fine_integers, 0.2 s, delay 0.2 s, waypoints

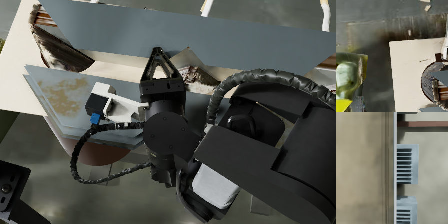R 246 50 95, 92 38 -4, 4 1 100, 23. L 278 354 312, 47 0 -88, 1 -100 0, 93. Camera -96 -66 705, 39 11 -91, 28 -96 0
24612,4997,9514,10232,15222,14715,2290,27790,35424,31220,30477,196,7545,9320

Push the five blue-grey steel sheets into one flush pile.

18849,3326,8514,11345,16352,15349,2394,27787,35423,31226,30476,196,7547,9320
